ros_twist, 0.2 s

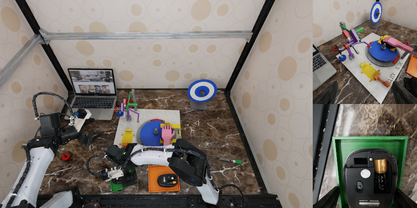R 122 91 28, -7 19 -98, 95 32 -1, 84. L 281 222 228, 57 -70 -43, -77 -64 1, 90. Camera -135 -54 879, 65 0 -76, -1 -100 0

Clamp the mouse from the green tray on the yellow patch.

right_twist: {linear: {x: 0.000, y: 0.000, z: 0.000}, angular: {x: 0.00, y: 0.00, z: 0.00}}
right_gripper: {position: 0.084}
left_twist: {linear: {x: 0.003, y: 0.003, z: 0.000}, angular: {x: 0.00, y: 0.00, z: 0.00}}
left_gripper: {position: 0.090}
